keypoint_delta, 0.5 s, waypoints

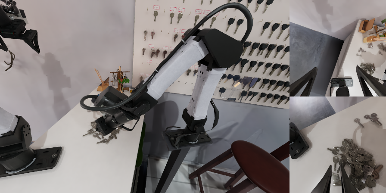R -147 362 312, -65 72 24, 49 16 86, 18. L -452 107 435, -10 89 44, 97 0 22, 92. Camera 415, 6 52 85, 99 -11 0

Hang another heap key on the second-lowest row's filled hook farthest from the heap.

R498516490505502513503499504 L500500500
